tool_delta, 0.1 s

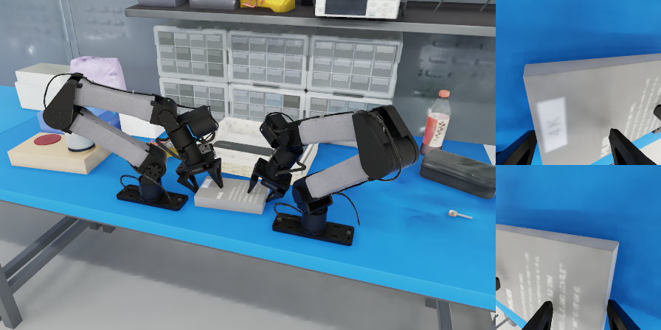R 31 602 934, -42 87 25, 88 46 -13, 54. L -113 599 964, 40 91 -6, 89 -41 -20, 73. Camera 635, 0 48 88, 100 0 0

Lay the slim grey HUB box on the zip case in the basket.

R506481494508501497501 L507521496492503501499
